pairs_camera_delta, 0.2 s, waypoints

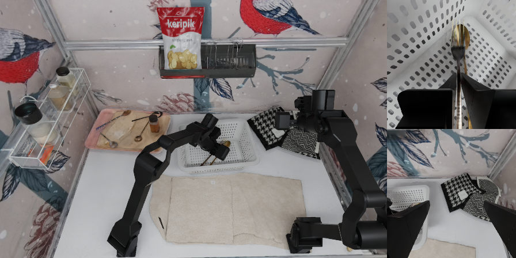R 372 -37 823, 0 -15 99, 100 0 0, 86. L 100 101 1053, 42 38 82, 74 38 -56, 4. Camera 899, 0 -65 -76

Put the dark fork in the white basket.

R: position x=+0 y=+0 z=+0 rotation rx=+0.1 ry=+0.1 rz=+0.0 | L: position x=+0 y=+0 z=+0 rotation rx=-0.2 ry=+0.0 rz=+0.1 grip=+33
